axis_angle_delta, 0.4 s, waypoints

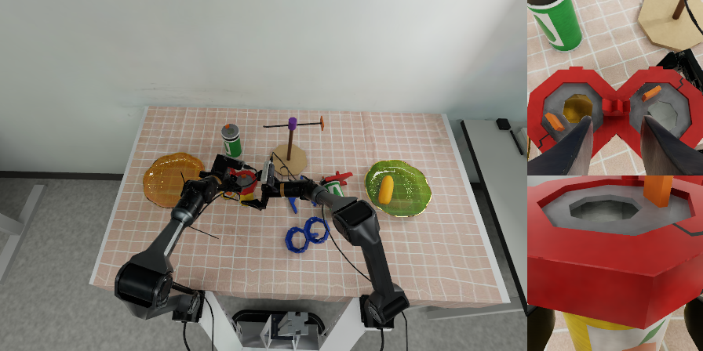R 381 129 73, 11 94 -33, 99 -12 1, 92. L 370 181 188, 59 -22 -77, -35 -94 -1, 32. Camera -91 41 1034, 49 3 -87, 3 -100 -1

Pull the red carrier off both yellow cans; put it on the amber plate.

right position: -0.1 0.4 -0.2; rotation: -0.70 0.43 -0.57 0.7; gripper: 9.2
left position: 2.3 -0.7 -2.5; rotation: 0.48 -0.83 0.28 0.6; gripper: 3.1
